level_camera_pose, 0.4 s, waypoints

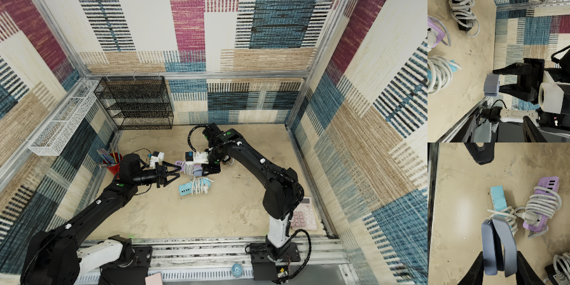R -49 696 407, -47 88 -5, -6 2 100, 33. L -156 664 381, 91 25 33, 24 -97 6, 52. Camera 890, -1 78 63, 100 1 0
R488674352453588495494502600033 L461666345591525533524403506052

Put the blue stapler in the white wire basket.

R485670352448585492487502599000 L461666345591525533524403506051
